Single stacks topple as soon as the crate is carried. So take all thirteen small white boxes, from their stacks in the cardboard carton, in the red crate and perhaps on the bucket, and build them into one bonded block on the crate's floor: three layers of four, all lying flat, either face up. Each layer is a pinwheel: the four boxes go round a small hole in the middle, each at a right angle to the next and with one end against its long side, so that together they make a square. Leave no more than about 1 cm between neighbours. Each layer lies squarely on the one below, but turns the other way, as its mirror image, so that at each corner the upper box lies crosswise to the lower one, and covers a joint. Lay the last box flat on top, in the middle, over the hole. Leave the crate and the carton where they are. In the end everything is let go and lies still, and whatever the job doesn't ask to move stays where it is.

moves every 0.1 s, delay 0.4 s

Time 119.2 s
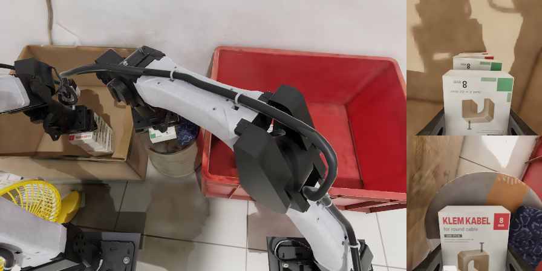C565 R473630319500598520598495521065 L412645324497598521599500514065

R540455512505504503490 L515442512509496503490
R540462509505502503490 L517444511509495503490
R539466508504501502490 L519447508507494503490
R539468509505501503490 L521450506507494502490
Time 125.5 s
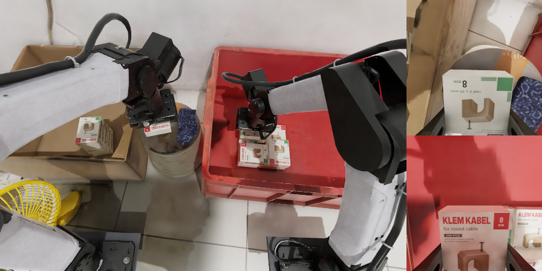C565 R540665336504596528600499490065 L469628322493597524597501524065

R502505493497500500490 L500510499
R501505493 L500512498
R501505491497500500490 L500514498
R501506490496500500490 L500515497497500501490
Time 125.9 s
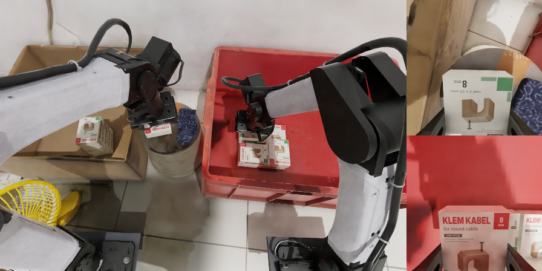C565 R540670336504596528599499490065 L469630322493597525597500524065

R501505491496500501490 L500513497497500501490
R500504491496500501490 L499511497496500501490
R500503493 L499511497496500501490
R499503494 L500510498496500501490
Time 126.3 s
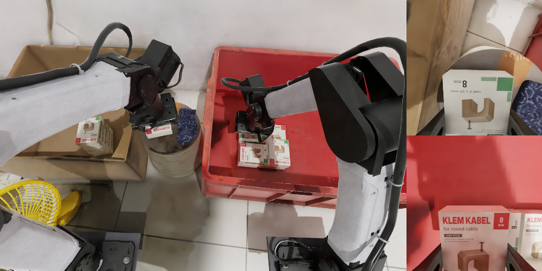C565 R540670336504596528599499490065 L470631322494596526597499524065

R499502495 L500510497496501501490
R499502495 L500509497497501501490
R499501497 L501507498
R500501497 L501504499
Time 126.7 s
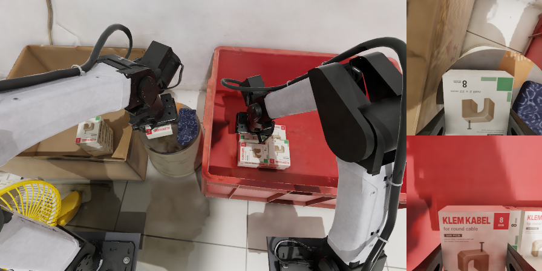C565 R540671335505596526599498490065 L470632322494596526597499524065

R501501498 L501503499
R501501498
R501501498
hold
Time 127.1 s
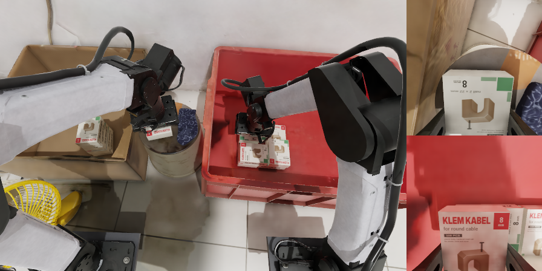C565 R540671334503597525599499490065 L469634322493597524597501524065

hold
hold
hold
hold
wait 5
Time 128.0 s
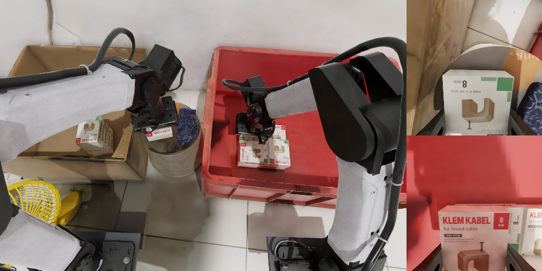C565 R540671334503597524599499490065 L470634321493597524597501524065

R499499502501500500520 L500499501500500500519
R499498502502500500520 L500498502501500500519
R498488508504500500513 L501490503503500498513
R496478513507500501500 L502481505506499497500
R496465514508500501500 L502469505507500497500
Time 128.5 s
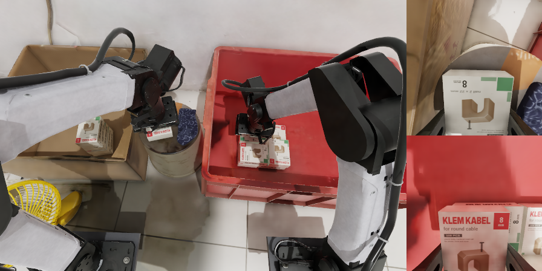C565 R540671333503597524599499490068 L470634321493597524597501524068

R496453514508500501500 L502458504507499497500
R497444513508500501500 L498442504506500498500
R497444513508500501500 L497430507507501497500
R496433511507498501500 L488425510508502497500
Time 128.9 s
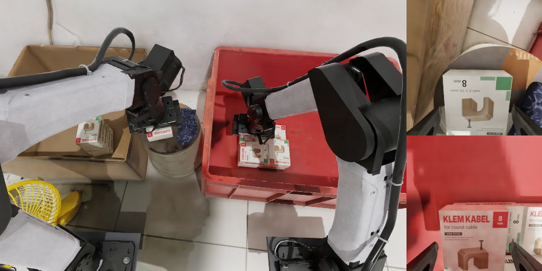C565 R540671333503597524599499490084 L470634322494597524597500524083

R495421511507496501500 L479427510508502497500
R491418516510495502500 L474447509507502498500
R487422520512494503500 L477464508506502498500
R487432514509493502500 L480475505504503499500
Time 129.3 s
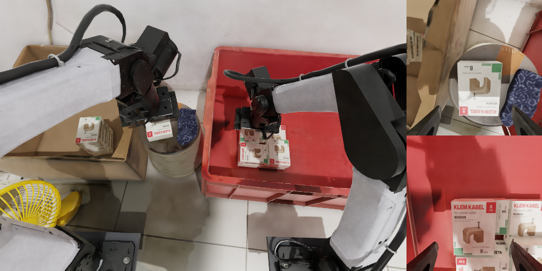C565 R541660332503597524599499490084 L469620320494597524597501523083

R489450510507494502500 L486479504503502499500
R485450509507494502500 L486480505504502498500
R481446505506493502500 L483481505505502498500
R476438504507492502500 L479482504505501499500
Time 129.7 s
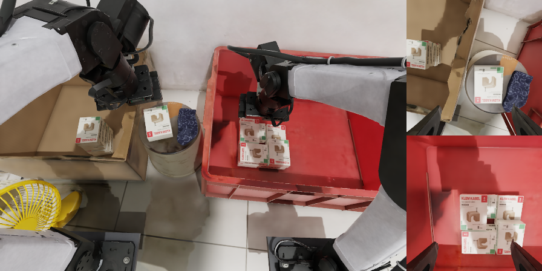C565 R541641332503597525600499491084 L461608322494596527598499522083

R479444508509493503500 L484483503505501499500
R474448506508494503500 L484489502504502499500
R469452500505493502500 L481494503503502499500
R465454499505493502500 L479497502
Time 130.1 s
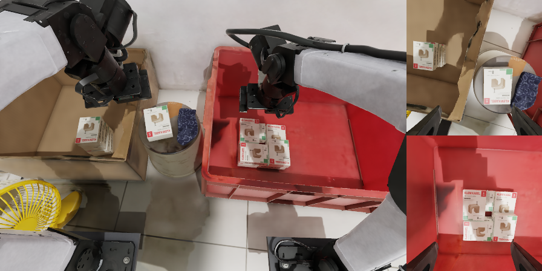C565 R539631331503597522600498495084 L455607323495596526598500521083

R462460500505495502500 L476503500501502500500
R462468498504497502500 L474506500
R460477497503497501500 L472509501500502500500
R459486496502498500500 L472511501
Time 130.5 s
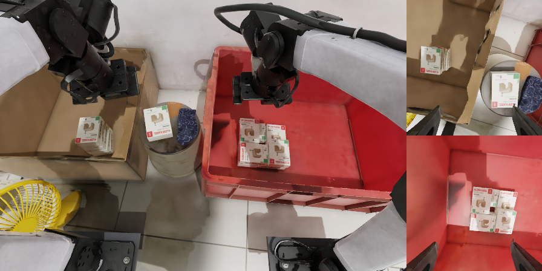C565 R534621330502597522600498500084 L450606324495596528598499520083

R460491495502498500500 L474514501499503500500
R460491495503498500500 L475518500498504500500
R460492494503499501500 L475521500497504500500
R459493494503499501500 L475524499497504499500
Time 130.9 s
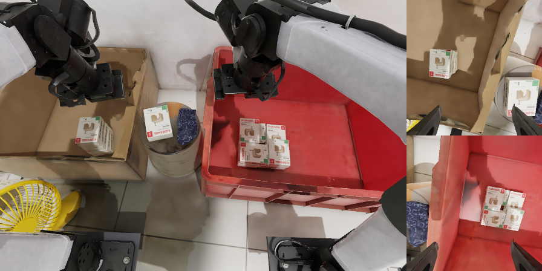C565 R520611327499597523600499508084 L440610325494596527598500520083

R460497494503499501500 L476525499497503499500
R460499494503498500500 L477525499497503499500
R461501494503498500500 L478524499497503499500
R461502493503498500500 L477524499498503499500
